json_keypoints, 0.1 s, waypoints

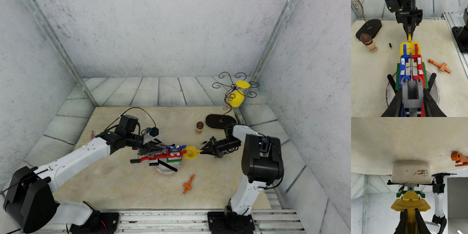R 294 -203 110, -6 87 -49, -100 -7 -1, 11. L 276 15 204, 6 -86 -51, -100 -7 0, 24. Camera -55 -55 792, 66 -1 -75, -1 -100 0
{"right": {"points": [301.1, -307.7, 167.9, 309.3, -201.9, 109.8, 278.7, -204.1, 109.6]}, "left": {"points": [268.1, 118.2, 265.1, 253.4, 13.5, 204.0, 297.7, 16.8, 204.0]}}

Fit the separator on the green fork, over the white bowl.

{"right": {"points": [303.1, -306.2, 161.9, 304.4, -200.6, 104.1, 284.4, -202.2, 104.3]}, "left": {"points": [267.5, 119.4, 264.8, 265.9, 15.4, 204.2, 285.8, 16.9, 204.3]}}
